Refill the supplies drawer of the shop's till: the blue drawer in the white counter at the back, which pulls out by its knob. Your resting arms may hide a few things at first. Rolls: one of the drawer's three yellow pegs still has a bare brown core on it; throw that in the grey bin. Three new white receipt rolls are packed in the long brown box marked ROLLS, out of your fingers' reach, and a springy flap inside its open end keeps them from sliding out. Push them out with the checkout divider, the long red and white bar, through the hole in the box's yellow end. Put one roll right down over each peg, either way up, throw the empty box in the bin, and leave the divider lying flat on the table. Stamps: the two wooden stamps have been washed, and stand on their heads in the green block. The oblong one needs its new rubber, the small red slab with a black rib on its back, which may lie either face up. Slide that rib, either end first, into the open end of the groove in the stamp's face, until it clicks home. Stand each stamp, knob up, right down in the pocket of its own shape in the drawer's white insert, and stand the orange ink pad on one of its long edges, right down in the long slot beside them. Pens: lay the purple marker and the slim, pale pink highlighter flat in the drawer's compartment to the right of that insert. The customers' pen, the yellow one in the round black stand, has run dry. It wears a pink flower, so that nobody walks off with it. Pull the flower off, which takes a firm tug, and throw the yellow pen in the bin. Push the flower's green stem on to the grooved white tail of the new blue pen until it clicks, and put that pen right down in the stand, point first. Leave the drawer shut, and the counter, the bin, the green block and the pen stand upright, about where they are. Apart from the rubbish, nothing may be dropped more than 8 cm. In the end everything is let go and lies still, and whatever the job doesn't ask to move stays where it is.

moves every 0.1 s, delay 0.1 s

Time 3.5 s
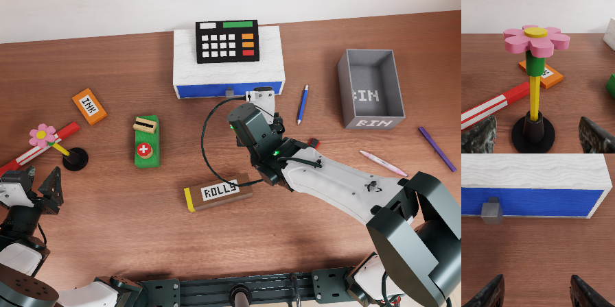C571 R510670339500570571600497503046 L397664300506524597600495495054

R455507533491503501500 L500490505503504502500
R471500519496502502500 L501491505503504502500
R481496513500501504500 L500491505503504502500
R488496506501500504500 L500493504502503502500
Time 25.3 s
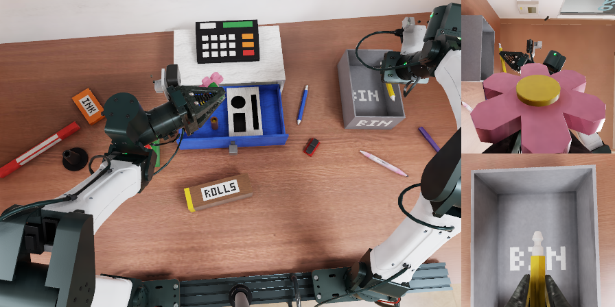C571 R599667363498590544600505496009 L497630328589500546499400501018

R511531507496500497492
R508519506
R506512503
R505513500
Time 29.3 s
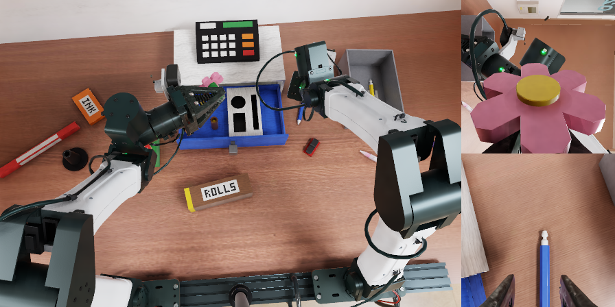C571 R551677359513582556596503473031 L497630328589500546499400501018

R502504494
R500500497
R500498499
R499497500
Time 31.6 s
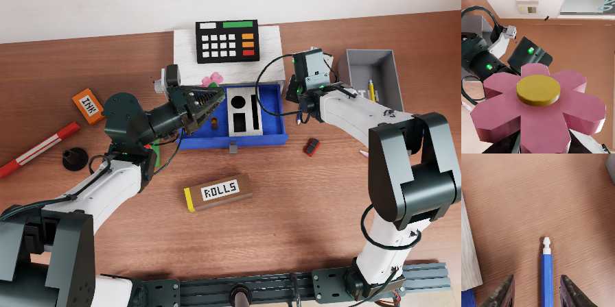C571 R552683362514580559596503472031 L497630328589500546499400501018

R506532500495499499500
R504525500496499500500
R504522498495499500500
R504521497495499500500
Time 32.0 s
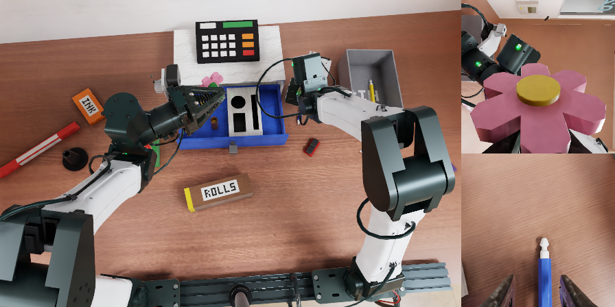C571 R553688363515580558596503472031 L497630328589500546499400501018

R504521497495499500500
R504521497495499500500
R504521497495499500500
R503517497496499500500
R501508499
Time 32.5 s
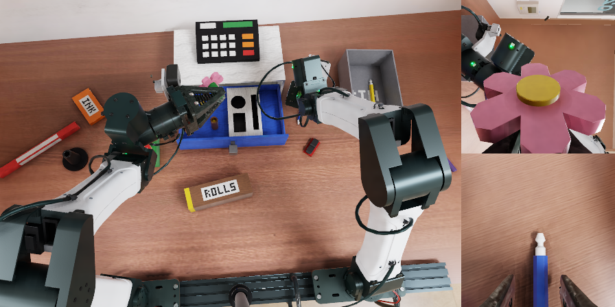C571 R554692362515582555596501472031 L497630328589500546499400501018

hold
hold
hold
hold
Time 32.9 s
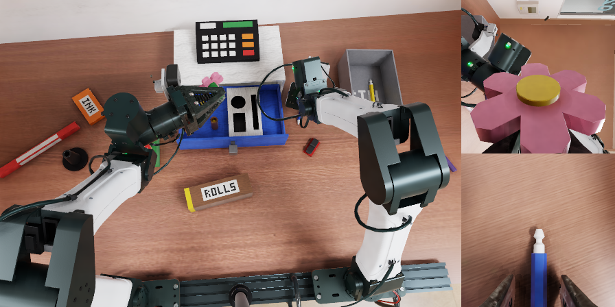C571 R553693362514582555596501473031 L497630328589500546499400501018

R500500501500500500469
R500500501500500500469
R500500501500500500490
R500499501500500500492
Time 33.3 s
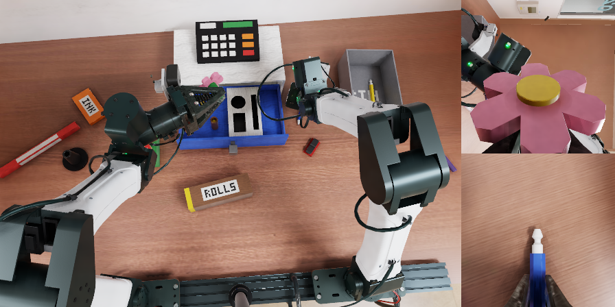C571 R554693362514582555596501473010 L497630328589500546499400501018

R500499501500500500492
R500500501500500500492
R500492501 L499502484500505500490
R500484501 L498504468499511500490
R491469496501499508491 L507504470499511500490
R482455493503498516491 L518501479500509499490
R471442483507498530492 L522501490500506499490
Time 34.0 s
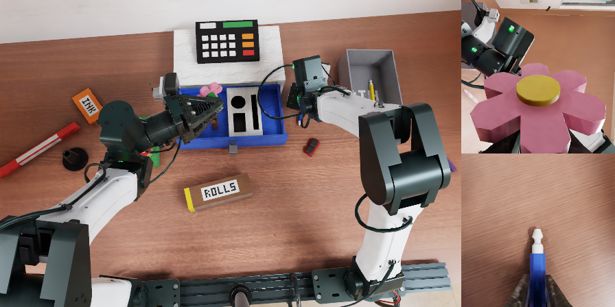C571 R552691360510585551597504474010 L497631322591499541499400500018

R464437473510498540491 L522503494499505500490
R464442461508499545491 L514505498498503500490
R463450455506498547491 L508504501
R463453452504497547492 L506504502
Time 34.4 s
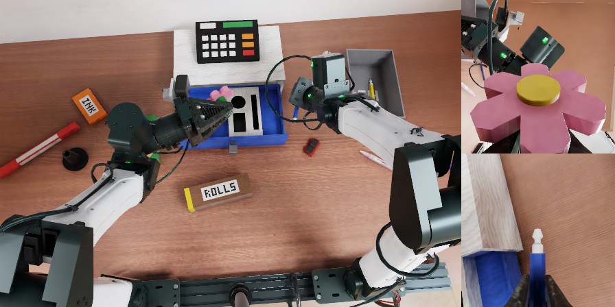C571 R544673353478575563587543478010 L501630320593499537499400500018

R464454450503495547491 L506504502
R464454448501492546491 L505505502
R464455446500490546491 L505504503
R464457444497485544491 L504504503
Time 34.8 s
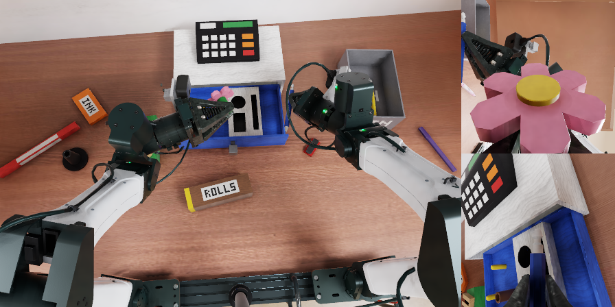C571 R535658340446551567560579489010 L502630320593499537499400500018

R465459441495482542491 L503504503
R466461440492477537491 L502502503
R466462438491473534491 L501500503
R467463439490471530491 L500498502
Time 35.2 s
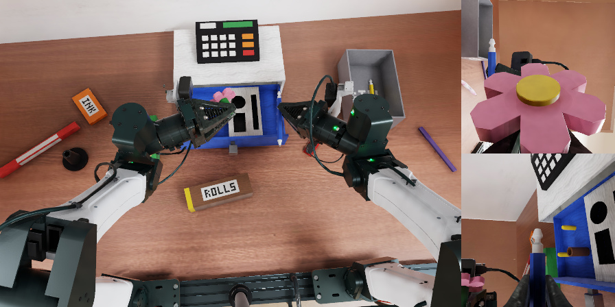C571 R525645327420523555527596499010 L502632320593500537499400502018

R468465438489469526491
R470469443490470520491
R472472447492471515491
R471486462495479509491
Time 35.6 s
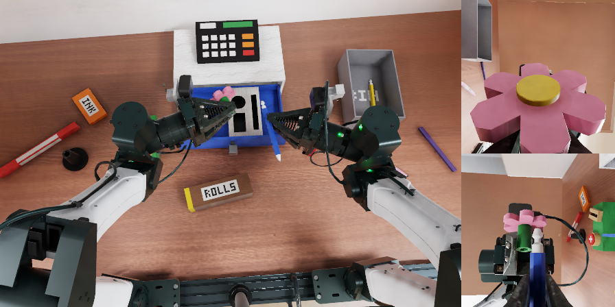C571 R516632314405502531503600503010 L502631321593499537499400502018

R470500477496487505491
R472508487496493502491
R477507492496496500491
R486501496
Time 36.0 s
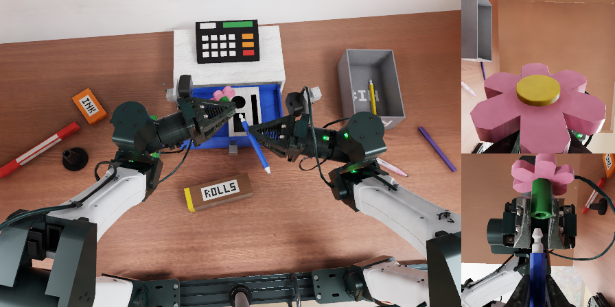C571 R506633308401499517499600501010 L502631321593499537499400502018

R493497499
R497495501
R497495501
R497494500
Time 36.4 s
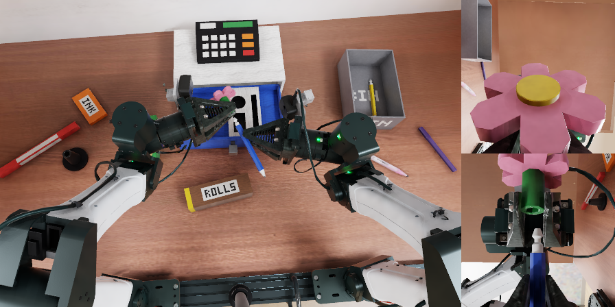C571 R505633308401500517500600500010 L502631321593499537499400502018

R497494500
R498495500
R499494500
R500495500
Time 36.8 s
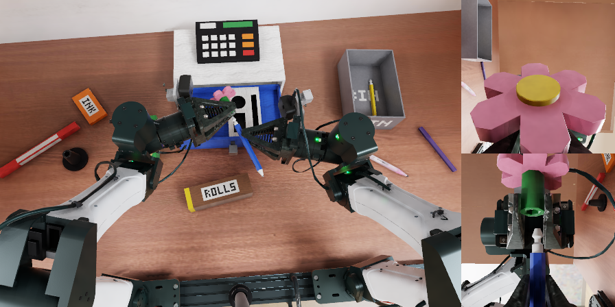C571 R505633308402500517500600499010 L502631321593499537499400502018

R500495499
R500496498
R500497498
hold
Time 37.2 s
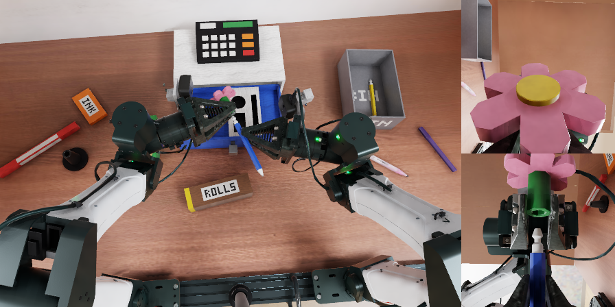C571 R505632308402499518499600501010 L502631321593499537499400502018

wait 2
L501500497501501500490
L502500495501503500490
L502500492500506500490
L503500488500508500490
L504500486501509500490
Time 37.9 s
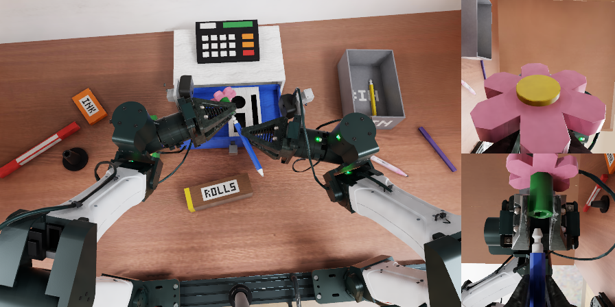C571 R505632308402499518499600501010 L503631319594499534499400502018

L505500486501509500490
L504501489500507500490
L503500491500505500490
L502500494500504500490
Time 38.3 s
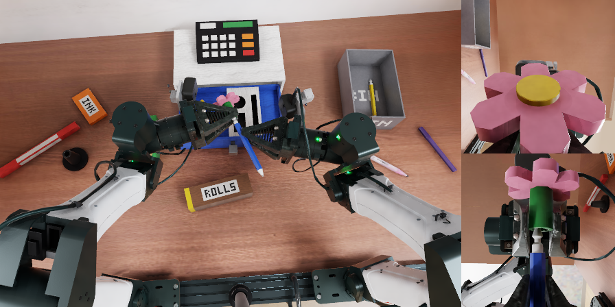C571 R505632308402499518499600501010 L504631317596499529499400502018

L502500495500503500490
L501500495
L501500496
L501500496
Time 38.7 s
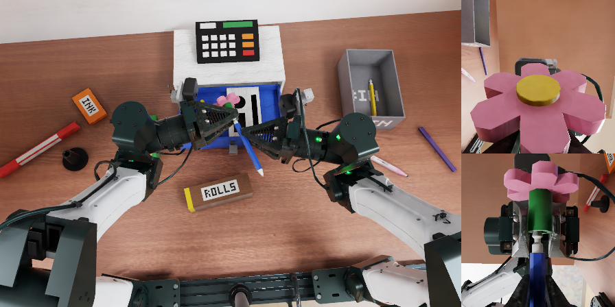C571 R505632308402499518499600501010 L504631317596499528499400502018

L501501496
L501501496
L501501497
L501501497
L501501498
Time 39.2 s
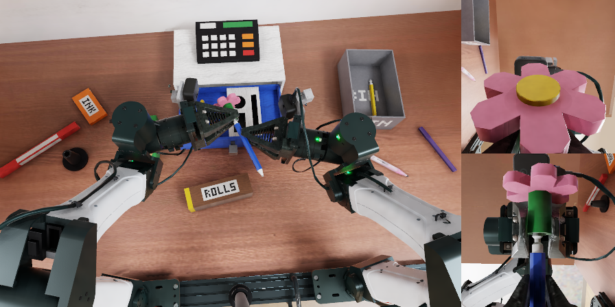C571 R505632308402499518499600500010 L504631316596499527499400502018

L501501498
hold
hold
hold
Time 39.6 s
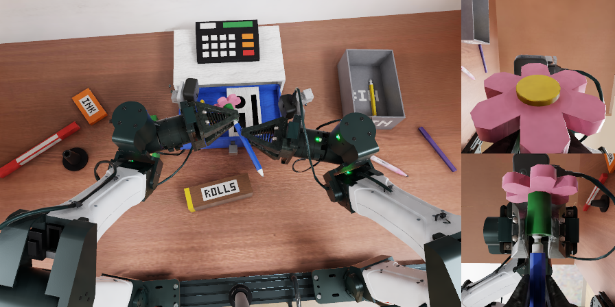C571 R505632308402499517499600500010 L504631316596499527499400501018

hold
R499500503499503500491
R499500505499505500491
R499500510499507500491 L501501496500502500490
R499500514499508500491 L502501494500503500490
R504499521499511500491 L504502486500508500490
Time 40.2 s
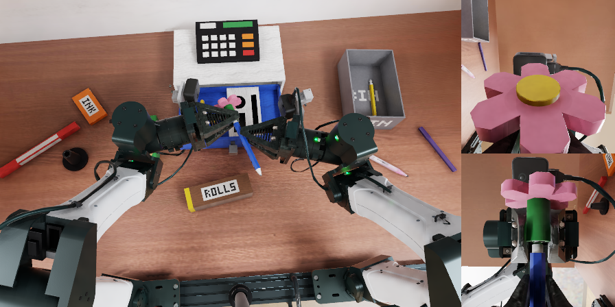C571 R504632309402499520499600500010 L504631315597499525499400501018

R508498529500515500491 L507502478500512500490
R510497534500517500491 L509503472499515501490
R511496540500520501491 L511504466499519501490
R513495545501522501491 L513503459499522501490
